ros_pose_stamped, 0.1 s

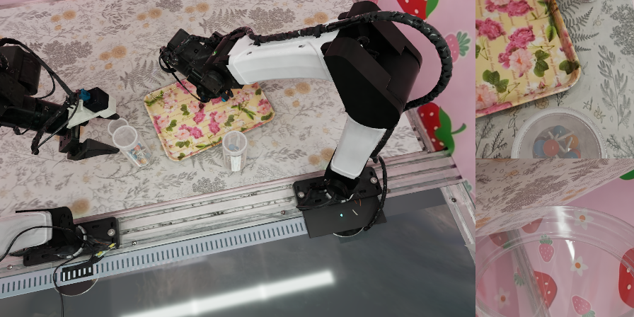R 342 -127 144, 79 -40 -46, 57 75 34, 55. L 179 164 139, -5 -70 -71, -100 6 0, 77. Camera -146 -33 710, 35 -8 -93, -20 -98 1
right_pose: {position: {x: 0.3418, y: -0.1273, z: 0.1442}, orientation: {x: 0.355, y: 0.776, z: -0.021, w: 0.522}}
right_gripper: {position: 0.0549}
left_pose: {position: {x: 0.1789, y: 0.1641, z: 0.1388}, orientation: {x: 0.633, y: -0.674, z: 0.259, w: 0.277}}
left_gripper: {position: 0.0769}

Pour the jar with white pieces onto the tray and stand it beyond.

right_pose: {position: {x: 0.3652, y: -0.0998, z: 0.1473}, orientation: {x: 0.480, y: 0.778, z: 0.133, w: 0.382}}
right_gripper: {position: 0.0403}
left_pose: {position: {x: 0.1747, y: 0.1474, z: 0.1186}, orientation: {x: 0.635, y: -0.671, z: 0.260, w: 0.280}}
left_gripper: {position: 0.0758}
